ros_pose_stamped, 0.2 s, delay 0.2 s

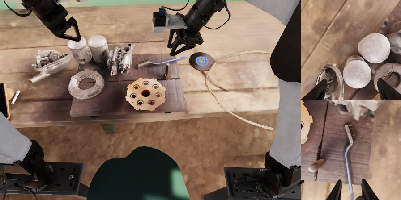R 368 -52 147, -7 47 -88, 98 21 3, 33. L 382 259 197, 25 -26 -93, -75 -66 -2, 81. Camera -85 6 559, 53 1 -85, 3 -100 0
right_pose: {position: {x: 0.3676, y: -0.0516, z: 0.1472}, orientation: {x: -0.607, y: -0.755, z: -0.167, w: 0.183}}
right_gripper: {position: 0.0328}
left_pose: {position: {x: 0.3824, y: 0.2589, z: 0.1973}, orientation: {x: 0.895, y: -0.406, z: 0.171, w: 0.068}}
left_gripper: {position: 0.0805}

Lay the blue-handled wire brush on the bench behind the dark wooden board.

right_pose: {position: {x: 0.3595, y: -0.0481, z: 0.1456}, orientation: {x: -0.604, y: -0.755, z: -0.156, w: 0.203}}
right_gripper: {position: 0.0324}
left_pose: {position: {x: 0.3798, y: 0.2541, z: 0.1945}, orientation: {x: 0.894, y: -0.408, z: 0.165, w: 0.085}}
left_gripper: {position: 0.0796}
